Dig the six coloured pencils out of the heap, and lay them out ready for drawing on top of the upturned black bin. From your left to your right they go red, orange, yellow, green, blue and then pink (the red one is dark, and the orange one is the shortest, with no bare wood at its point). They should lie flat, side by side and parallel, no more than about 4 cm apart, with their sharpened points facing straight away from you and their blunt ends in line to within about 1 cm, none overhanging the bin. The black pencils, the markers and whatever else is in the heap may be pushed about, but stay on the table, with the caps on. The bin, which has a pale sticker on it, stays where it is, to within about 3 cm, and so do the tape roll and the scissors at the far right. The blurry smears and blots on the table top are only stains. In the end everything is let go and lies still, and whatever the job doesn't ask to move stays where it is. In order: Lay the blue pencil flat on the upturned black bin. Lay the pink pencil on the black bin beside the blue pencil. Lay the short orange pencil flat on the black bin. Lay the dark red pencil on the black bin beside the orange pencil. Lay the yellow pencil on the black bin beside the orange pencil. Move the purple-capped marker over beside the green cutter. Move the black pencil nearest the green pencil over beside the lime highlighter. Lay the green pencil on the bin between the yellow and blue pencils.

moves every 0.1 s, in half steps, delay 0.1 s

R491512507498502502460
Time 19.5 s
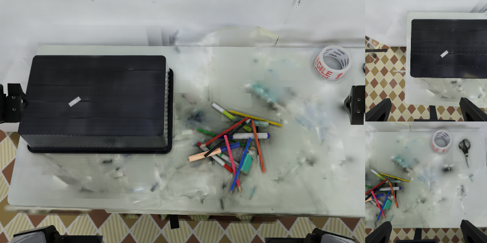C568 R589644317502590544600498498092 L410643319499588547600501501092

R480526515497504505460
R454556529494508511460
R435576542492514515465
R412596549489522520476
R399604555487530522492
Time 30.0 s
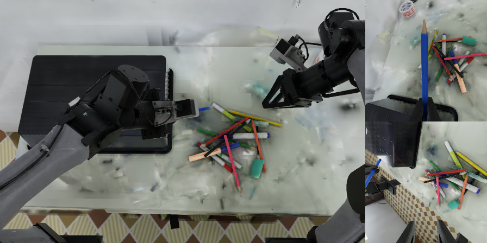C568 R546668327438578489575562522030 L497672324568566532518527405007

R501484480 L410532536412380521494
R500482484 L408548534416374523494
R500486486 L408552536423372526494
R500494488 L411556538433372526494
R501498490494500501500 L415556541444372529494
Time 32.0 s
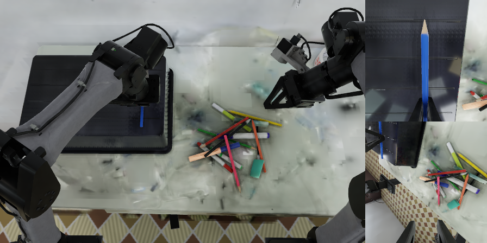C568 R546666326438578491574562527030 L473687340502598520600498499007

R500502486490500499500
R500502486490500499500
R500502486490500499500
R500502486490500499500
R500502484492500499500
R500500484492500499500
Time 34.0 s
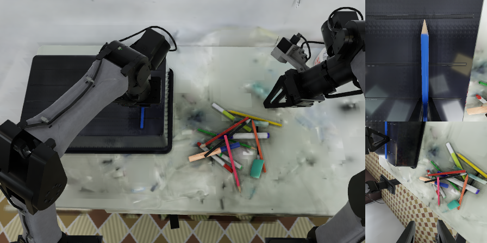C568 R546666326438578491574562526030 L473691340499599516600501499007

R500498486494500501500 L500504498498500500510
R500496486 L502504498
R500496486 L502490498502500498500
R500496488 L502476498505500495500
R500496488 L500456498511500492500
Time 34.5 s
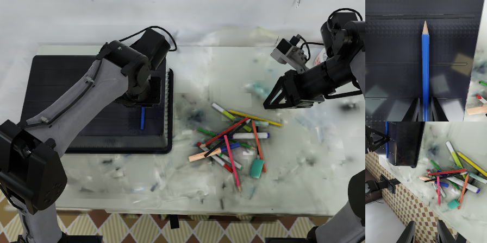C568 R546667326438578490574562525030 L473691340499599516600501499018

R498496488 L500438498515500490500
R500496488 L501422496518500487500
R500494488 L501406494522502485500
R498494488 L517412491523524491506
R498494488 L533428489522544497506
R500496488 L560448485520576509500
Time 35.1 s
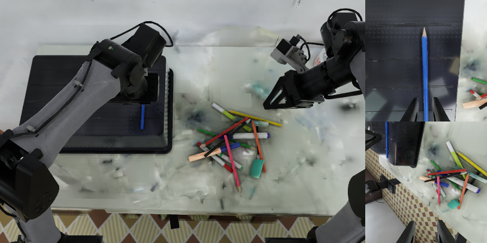C568 R546667326438578490574562525030 L473684340503597522600498492023

R500496488 L582458482520602515500
R500496488 L596464478523618521500
R500496488 L596482478524626527500
R501496490 L593500476525628531500
R501498490494500499500 L596508478525628533500
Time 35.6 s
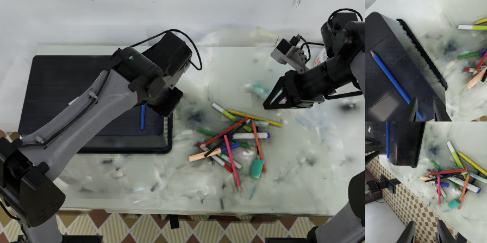C568 R546666326438578491574562526030 L489681334508596526571512431023

R501498490494500499500 L600506479529630530500
R501498490494500499500 L604502480532630526500
R501498490494500499500 L605504474534630523500
R501500490494500499500 L607508472534630523500
R501500490494500499500 L608516466534630525500
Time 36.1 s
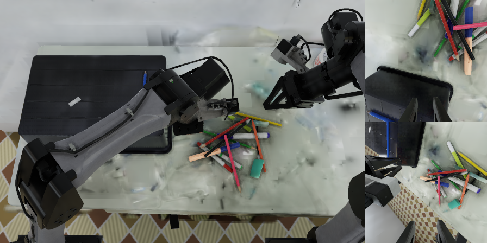C568 R546666326438578491574562526030 L504686326511595528504527404023

R501498490494500499500 L606524462534628525500
R501498490494500499500 L604528454536628525500
R501498490494500499500 L602530451536628525500
R501498490494500499500 L591536448536620523500
R501498490494500499500 L581544448534612523500
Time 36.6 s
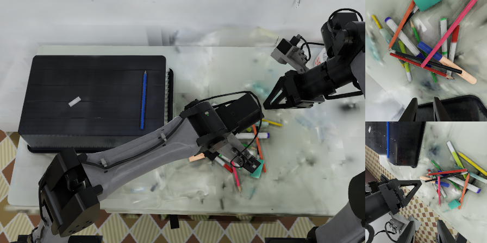C568 R546666326438578491574562525030 L522692315518593531431535437023

R501498490 L557544461525586519500
R501498490 L545538475520562513500
R502498490 L527536488513538508500
R502498490 L515538494507522507500
R502500490 L511530494505512503500
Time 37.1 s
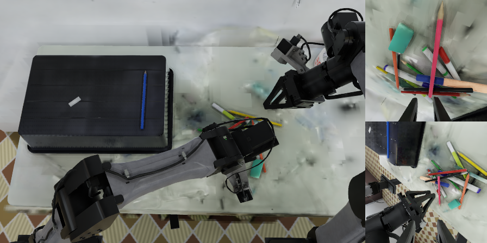C568 R546666326438578491574562525030 L529701309521593532407529477023

R500500488494498499500 L511518494504508499500
R500502488494498499500 L511506494504506497500
R500502488494498499500 L511502494504504497500
R502502488492500499500 L509502493
R502502488492500499500 L511500492
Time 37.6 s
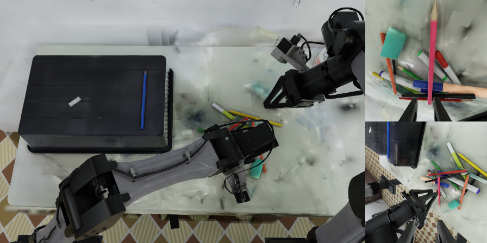C568 R546666326438578491574562526030 L529704309520593532406527480023

R502502488492500499500 L509502493
R500502488492498499500 L505502495
R500502488492500499500
R500502488492500501500
R500502486492500501500
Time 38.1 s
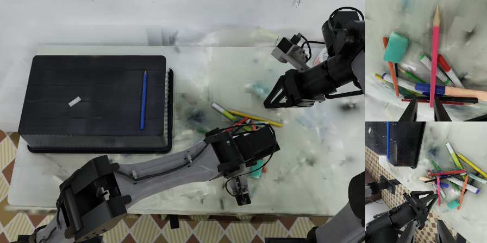C568 R546666326438578492574562526030 L531704308521592532406527482023

R500502486492500501500
R498502486492498501500
R498502486492498501500
R498502486492498501500
R500502486492500501500
R500502486492500501500
R500502486492500501500
R498502486492498501500 L500512500498500502500
R498502486492500501500 L500528500497500505500
R498502486492500501500 L498544498495500509500
R500502486492500499500 L496558499494500511500
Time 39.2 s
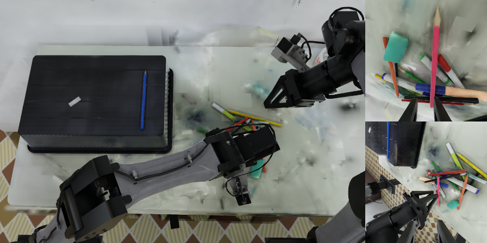C568 R546666326438578492574561526030 L531705308520592532405527482023

R500502486492500499500 L495556497494500511500
R500502486492500501500 L496546499495500509500
R500502486492500501500 L500528500
R500500486492500501500 L500518500
R498498488494500501500 L502514500
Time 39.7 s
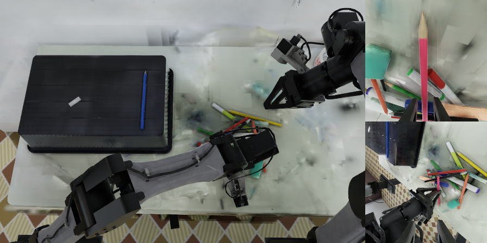C568 R546666326438578491574562526030 L530712307515594530404521481023

R499498490494500501500 L502512500
R499498490494500501500 L500512500
R499498490494500501500 L500514500
R499498490494500501500 L500512500498500502477
R501498490494500501500 L502510500498500500477
R501498490494500499500 L502504500500500500492
R500498488494500499500 L502504500500500500494
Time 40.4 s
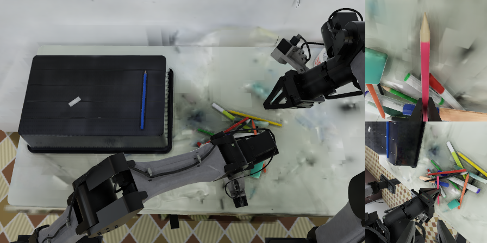C568 R546666326438578491574562526030 L529714307514594529404520481007

R500496488 L504484501501500496494
R501496490 L509466503503500491494
R500496488 L506440511502490486494
R500496488 L503414518501480480494
R501496490 L481396537492444473494
R502496490 L464378558485412466494
R502496490 L442368571478386463494
R501496490 L425374568472374464494
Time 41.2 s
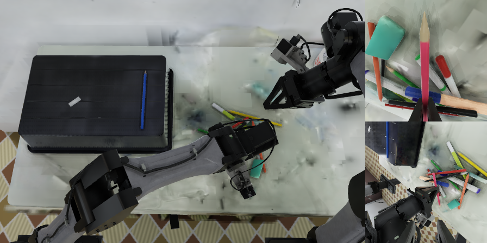C568 R546667326438578491574562526030 L528707313514594531413527458007

R500496488 L415386551468370464494
R500496488 L412396535467368467494
R502496490494500499500 L411400525469368466494
R502498488494500499500 L410400523471366466494
R502498488494500499500 L408404518471364468494
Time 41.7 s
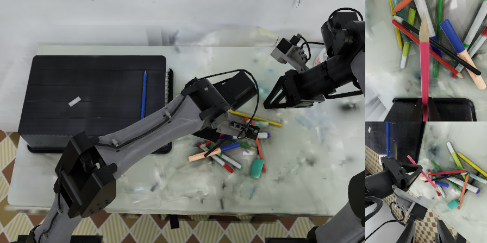C568 R546666326438578491574562526030 L514695328507596526475527407007

R500500486492500499500 L405406514473362468494
R500500486492500499500 L406412510475362469494
R502500486492500499500 L406418504476362471494
R502500486492500499500 L409426501477362471494
R502500486492500499500 L411430499480360473494
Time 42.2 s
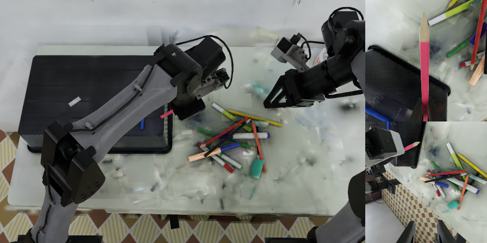C568 R546666326438578491574562526030 L497688336501599516555513417007

R500500486492500499500 L414442495482364474494
R500500486492500499500 L418456492482368476494
R500500486492500499500 L435476485485392482494
R502500486492500499500 L448490479486412486494
R502500486492500499500 L471500480487442492494
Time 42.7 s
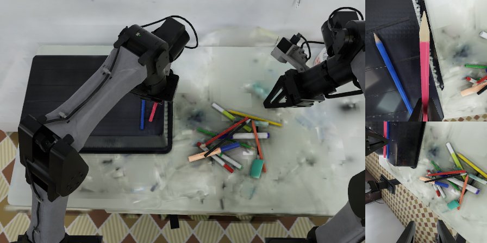C568 R546666326438578491574562526030 L481686339500600507598501478007

R502500486492500501500 L488502486491464493494
R500498484492500501500 L497488492497480492494
R500498484492500501500 L497488492497486494494
R498498484492500501500 L497486492497490494494
R500498484492500501500 L497486492497492494494
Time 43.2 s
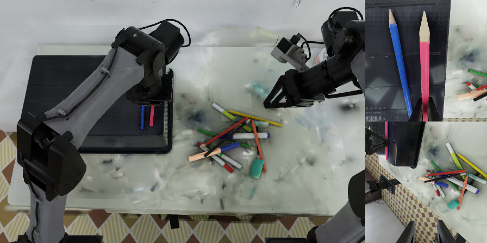C568 R546666326438578491574562526030 L479689338499600503600501495007

R500498484492500501500 L497486492497494494494
R500498484492500501500 L497486492497494494494
R498498484492500501500 L495488495499494494494
R500498484492500501500 L493488495
R500498484492500501500 L495488495
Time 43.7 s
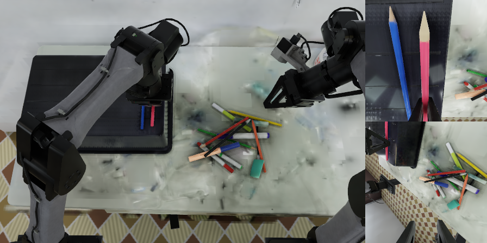C568 R546666326438578491574562526030 L479689338501600502600499498007

R498498484492500501500 L499484496
R498498484492500501500 L500482498
R500498484492500501500 L500486498
R500498484492500501500 L500496500
R500498484492500501500
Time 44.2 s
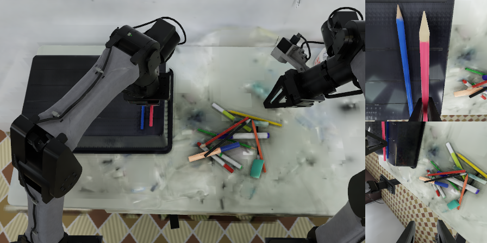C568 R546666326438578491574562526030 L479687337503600503600497499007

R498498484492500501500 L500506500
R500498484492500501500 L500504502
R500498484492500501500 L502504502
R500498484492500499500
R500500484492500499500
R500500484492500499500
R500500484492500499500
R500498486494500499500
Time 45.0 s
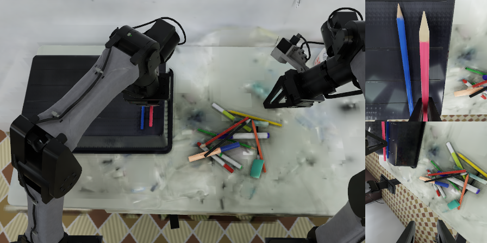C568 R546666326438578491574562526030 L479687337502600503600498499007

R500498486494500499500
R500498486494500499500
R517490493503504493500 L502512502496500503494
R535482501512506488500 L503522504495500505494
R579470502530516471500 L503528504493500505494
R622460504546526457500 L502534502493500505494
R662464488554538439500 L502532502493500505494
R684476485558544427500 L502526502493500505494
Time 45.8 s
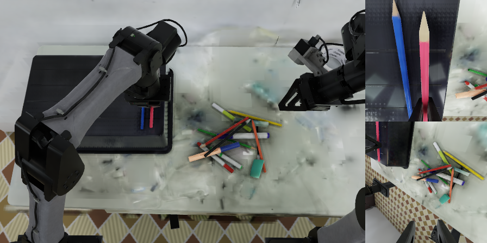C568 R557663322446584501582552523030 L479689337501600501600499499007

R682502489555546421500 L502524502495500505494
R677518508557546419500 L502520502
R649518539556536429500 L502512502
R628506562555530437500 L502510502
R597486585551518452500 L502510502498500502514
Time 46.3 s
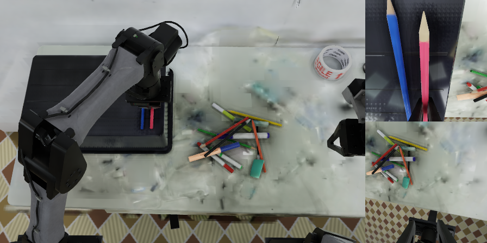C568 R581668303481596518598519504030 L479691337500600499600500499007

R574474590549512462500 L502508502498500502512
R560466592546508469500 L500504502498500500509
R553466587545506473500 L500504500
R549464584543506475500 L498490498502500500500
R547464582543506477500 L499476496506500497500
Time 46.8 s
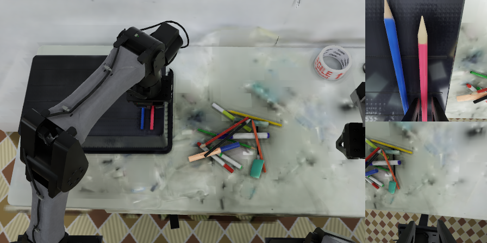C568 R586670304490597522600510501030 L479692338500600499600500499018

R544466578541504480500 L500456498509500495500
R537468573538504482500 L498438498513500490500
R530472568532502485500 L497422496519500489500
R524476563529500488500 L499406496522500487500
R518478556525500490500 L531410502529498490505
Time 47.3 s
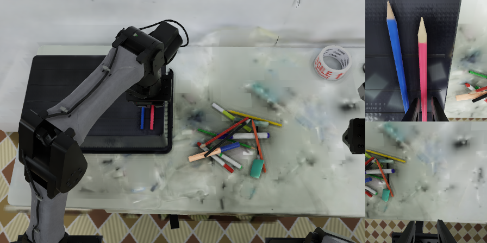C568 R590668308497595530600503500030 L479688338502600502600498499018

R513480549523500493500 L560428511534494495505
R510484539519500495500 L609458512540490500500
R509488531514500496500 L641484513545484503500
R505490521510500499500 L655518509547478503500
R502494514 L657534511550472499500
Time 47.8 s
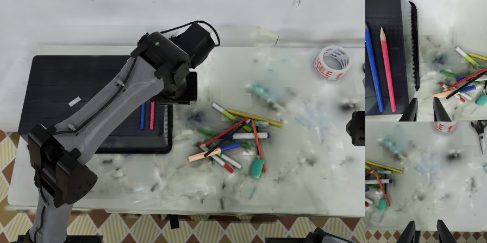C568 R592666313500593538600500499030 L498681337504598520600496499022

R501496508 L650532500553468490500
L651522498556468482500
L650520486557468473500
L650522476556470467500
L632524466549472464500
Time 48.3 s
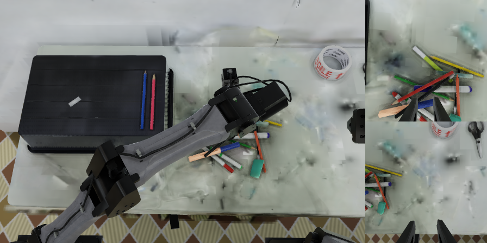C568 R592666314501592540600499499030 L530693328504590543599492507022

L620522464545474461500
L586516481538476468500
L554518498529480476500
L524524513521484489500
L505526521516486496500
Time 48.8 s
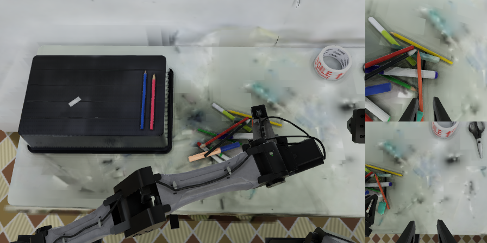C568 R592666314500592540600500499030 L550702317513580559596475512022

L497518523514490498500
L497506519512492498500
L496498517512494498500
L496494517510494499500
L496494517510494501500
